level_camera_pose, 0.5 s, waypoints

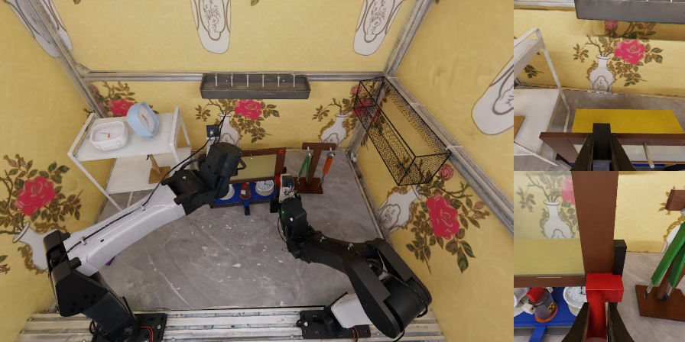R 89 633 461, -12 17 98, 99 2 12, 15. L -111 467 467, -11 33 94, 99 0 12, 16. Camera 801, 1 76 65, 100 -1 0
R522658365488517598599502512015 L472617367489533594599500512016

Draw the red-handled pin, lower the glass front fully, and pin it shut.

R524658360489518598599502511011 L472617367489534593599500512012
